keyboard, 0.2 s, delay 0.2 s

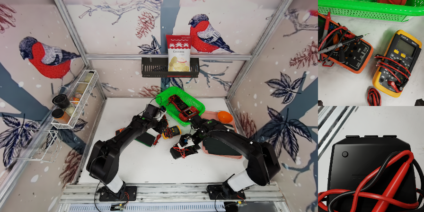R 149 752 294, -62 74 -28, -44 -3 90, 67. L 12 732 458, 40 80 44, 76 -2 -65, 88. Camera 887, 1 77 64, 100 -1 0

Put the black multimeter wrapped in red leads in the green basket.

R> a3 r14 w58 e9 j1 x41 L> a48 f4 s34 k3 q3 j2
